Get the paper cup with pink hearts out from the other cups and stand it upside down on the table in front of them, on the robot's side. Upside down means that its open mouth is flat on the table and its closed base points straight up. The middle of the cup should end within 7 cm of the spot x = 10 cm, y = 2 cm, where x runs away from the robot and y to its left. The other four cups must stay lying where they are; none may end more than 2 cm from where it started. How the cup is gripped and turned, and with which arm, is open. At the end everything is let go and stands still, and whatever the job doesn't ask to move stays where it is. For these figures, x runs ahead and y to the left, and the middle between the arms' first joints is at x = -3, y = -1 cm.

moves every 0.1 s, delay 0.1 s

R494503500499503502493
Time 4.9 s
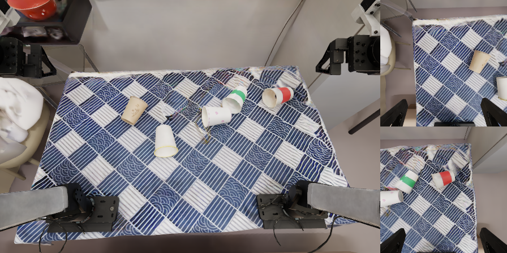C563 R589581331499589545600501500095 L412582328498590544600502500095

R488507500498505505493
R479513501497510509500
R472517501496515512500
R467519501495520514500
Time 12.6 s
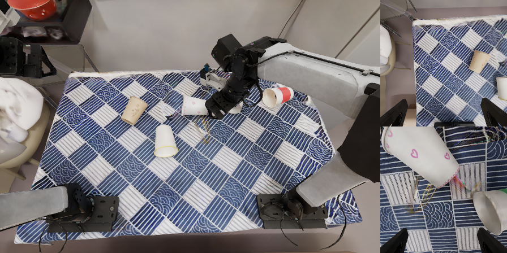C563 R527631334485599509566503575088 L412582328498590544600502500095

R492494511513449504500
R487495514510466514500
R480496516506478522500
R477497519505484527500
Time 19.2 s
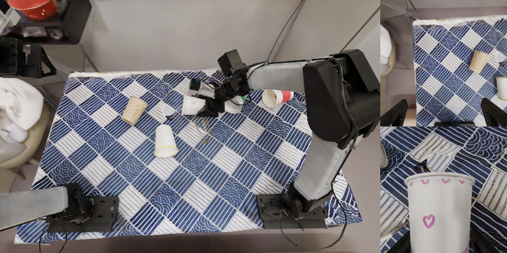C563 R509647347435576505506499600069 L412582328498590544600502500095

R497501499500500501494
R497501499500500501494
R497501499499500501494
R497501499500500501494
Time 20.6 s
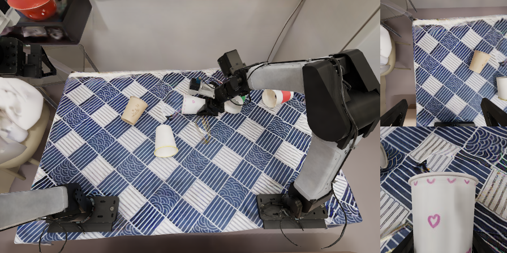C563 R509647347434575505507500600063 L412582328498590544600502500095

R499501498
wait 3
R500493498501498498500
R500486498502497497500
R500469496505494493500
R501453495508492490500
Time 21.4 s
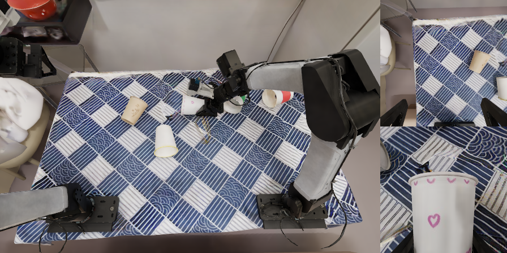C563 R508647346435576502505501600063 L412582328498590544600502500095

R502436494514489486500
R504425491517487483500
R507428485518485480500
R510438479516485478500
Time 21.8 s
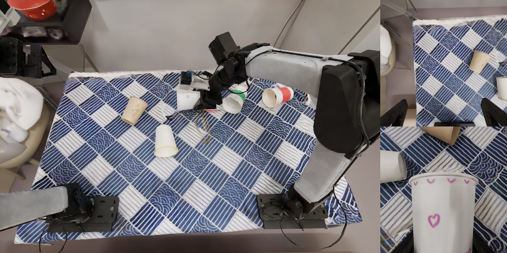C563 R504631344442582504493491599063 L412582328498590544600502500095

R514460474515485476500
R516474471514486476500
R516484471516486476500
R514486473518486477500
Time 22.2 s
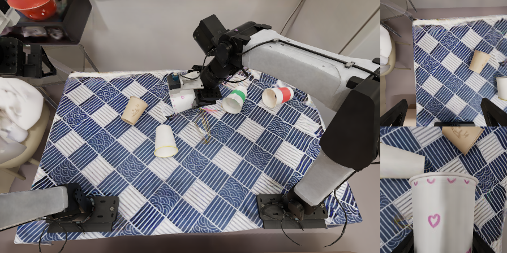C563 R502620336458591505473482595063 L412582328498590544600502500095

R512484476520486479500
R512485476520486480500
R513487476519486479500
R513489475519487479500
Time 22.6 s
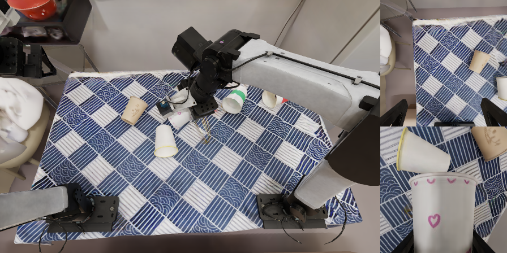C563 R500619325474596513453476585063 L412582328498590544600502500095

R513489475519487479500
R513488476520487479500
R513487478520487480500
R514486479520487480500
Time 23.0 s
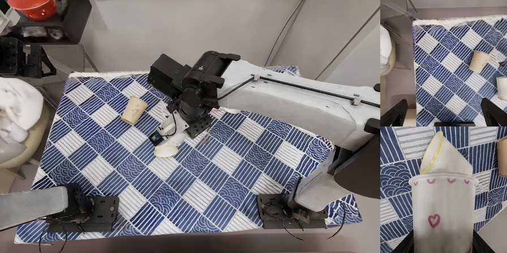C563 R498620313488597523435475572063 L412582328498590544600502500095

R514486481520487480500
R514486482521487479500
R513487485521487479500
R512488487520487479500
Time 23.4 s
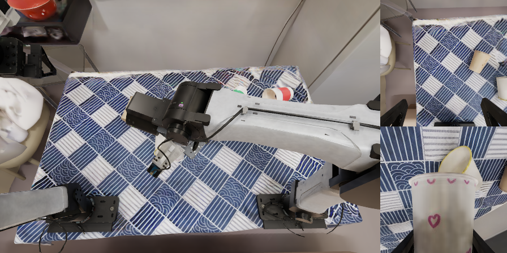C563 R497619302499593536420478555063 L412582328498590544600502500095

R510491491520487479500
R508491493521487480500
R507497495521488481500
R507503497520488482500
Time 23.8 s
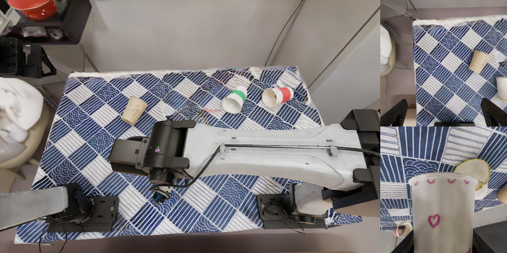C563 R497621294509587549408487538063 L412582328498590544600502500095

R507508502518490484500
R510511505516492486500
R508508508513494489500
R505505509511496493500
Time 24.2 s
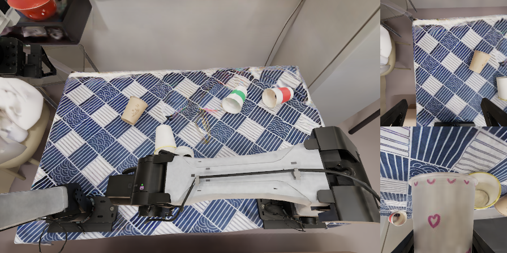C563 R497628290515579560404497527063 L412582328498590544600502500095

R503502510510496496500
R504502510509497496500
R504501509508497496500
R503500509508497496500
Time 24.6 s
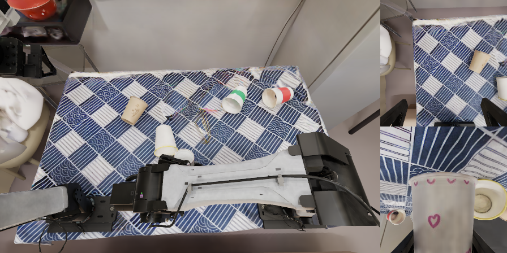C563 R498632290516576563403499525063 L412582328498590544600502500095

R504500509508497497500
R504500509507498497500
R504499509507498497500
R503495509506498497500
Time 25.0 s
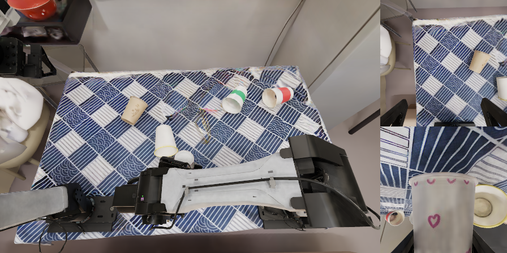C563 R498635290516575564403500524063 L412582328498590544600502500095

R505493509506498497500
R505492509506498497500
R505492509506498497500
R505491509506498496500
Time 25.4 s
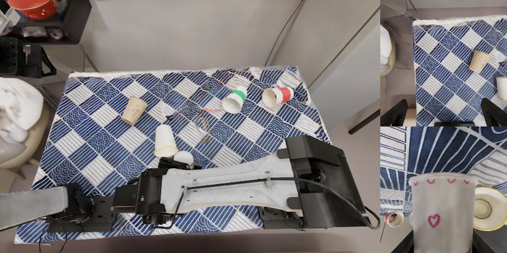C563 R497636290515575564403499524063 L412582328498590544600502500095

R505490509506498496500
R506490509506498496500
R506490509506498496500
R506490509506498496500
R506490509506498496500
R506490509506498496500
R506491508505499496500
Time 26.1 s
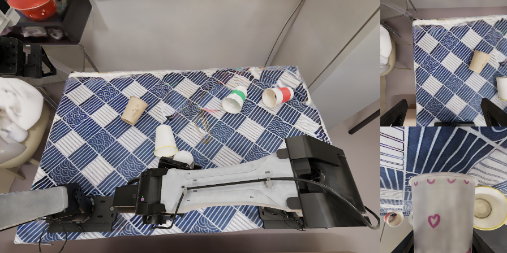C563 R497635290515575565403499524063 L412582328498590544600502500095

R505493506504499497500
R504495503503499498500
R503496502
R503497502
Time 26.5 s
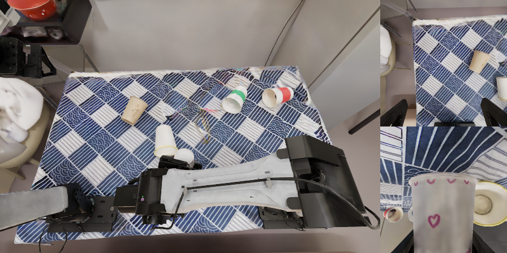C563 R498634292516572568403500523063 L412582328498590544600502500095

R503497502
R502497501
R502497501
R502497501
R503497501
R502497501
R502497501
R502497501
R502497501
R502500501
R502503501
R501504500
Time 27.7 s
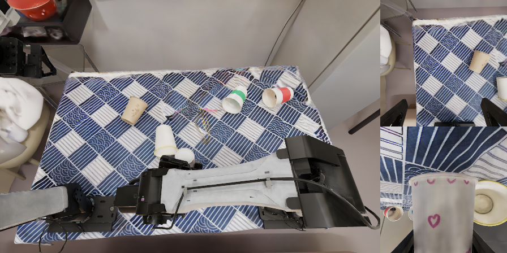C563 R498634292516571568403501523063 L412582328498590544600502500095

R500505500
R498507500
R498510501
R497511500
